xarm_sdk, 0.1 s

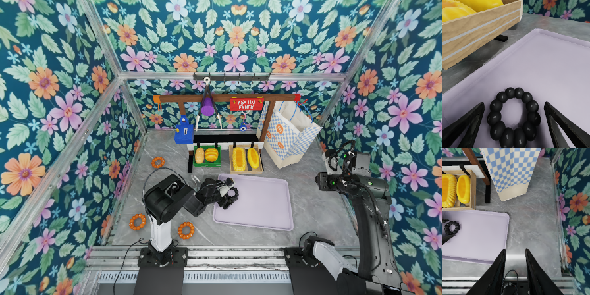R 232 -334 256, 56 1 -83, 0 -100 -1, 33. L 283 14 28, 44 -76 -49, -86 -50 1, 89. Camera -127 72 901, 63 -1 -78, 0 -100 1
right.set_servo_cartesian([231.8, -333.8, 256.1, -179.7, -34.3, 0.0])
right.set_gripper_position(304)
left.set_servo_cartesian([283.1, 14.2, 28.3, 179.3, -60.8, -59.2])
left.set_gripper_position(816)

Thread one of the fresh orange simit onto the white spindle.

right.set_gripper_position(298)
left.set_servo_cartesian([275.7, 24.9, 30.6, 178.3, -58.8, -58.4])
left.set_gripper_position(824)
